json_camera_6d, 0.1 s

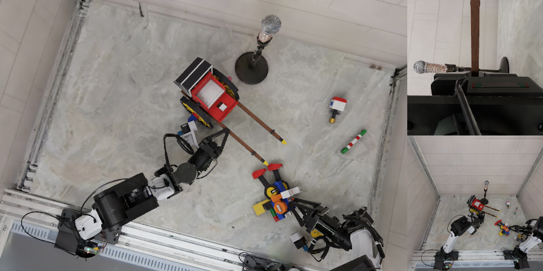R 288 214 1053, -71 -50 50, 59 -3 81, 43. L 68 -9 1034, 67 -73 9, 5 16 99, 10. Camera 1139, 0 -13 -99
{"right": {"position": [0.288, 0.214, 1.053], "rotation": [0.384, -0.868, -0.314, 0.587, -0.033, 0.809], "gripper": 0.043}, "left": {"position": [0.068, -0.009, 1.034], "rotation": [0.739, 0.658, -0.145, 0.046, 0.165, 0.985], "gripper": 0.010}}

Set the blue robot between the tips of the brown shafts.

{"right": {"position": [0.287, 0.216, 1.054], "rotation": [0.395, -0.869, -0.298, 0.575, -0.019, 0.818], "gripper": 0.043}, "left": {"position": [0.068, -0.009, 1.035], "rotation": [0.739, 0.659, -0.142, 0.043, 0.164, 0.986], "gripper": 0.000}}
